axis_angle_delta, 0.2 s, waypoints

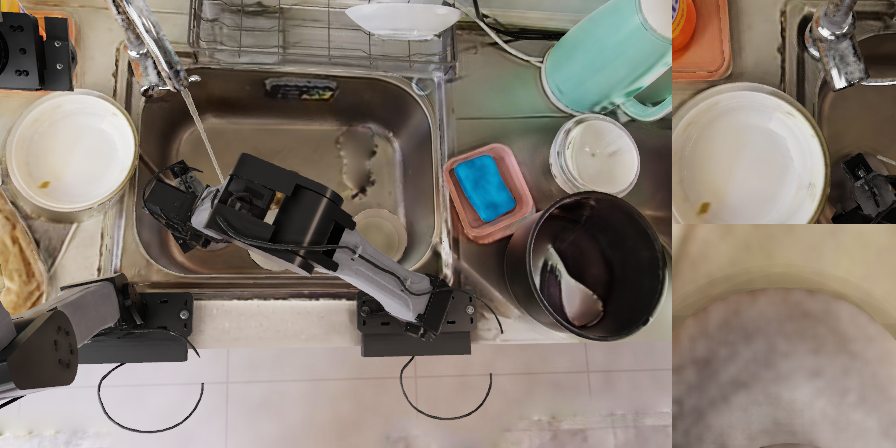R 187 132 55, 23 12 -97, 50 -86 2, 92. L 273 270 518, 44 0 -90, -1 -100 0, 92. Camera -5 5 1049, 18 -12 -98, -2 -99 12

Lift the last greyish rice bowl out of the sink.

right position: 0.0 -0.2 -0.6; rotation: -0.04 0.91 -0.42 1.2; gripper: 5.2
left position: 0.0 0.0 0.0
